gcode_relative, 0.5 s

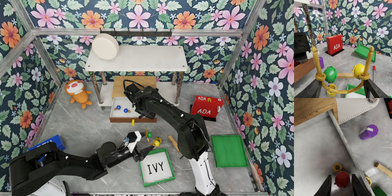R 392 -65 147, 40 -21 -89, -45 -89 0, 34. L 210 -55 187, 48 -88 -1, -88 -48 0, 68. Camera -130 -44 883, 64 -1 -76, 0 -100 1

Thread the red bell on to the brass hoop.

T1 G91 G1 X1.1 Y0.2 Z0.9 A0.0 B-0.6 C0.0 S26.7
T2 G91 G1 X0.0 Y0.0 Z0.0 A0.0 B0.0 C0.0 S57.4
